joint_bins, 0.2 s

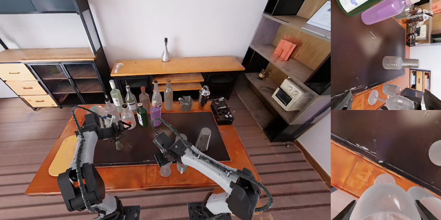R joints 46 80 67 -54 6 17, 233 -14 163, 34 20 -92, 47 -88 -2, 74. L joints 18 89 76 -52 55 -13, 366 204 233, 48 -70 -52, 5 -57 82, 92. Camera -102 -6 872, 70 -3 -72, -4 -100 0

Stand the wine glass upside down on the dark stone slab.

104 124 130 133 97 125 90 123 113 105 174 147 76 254
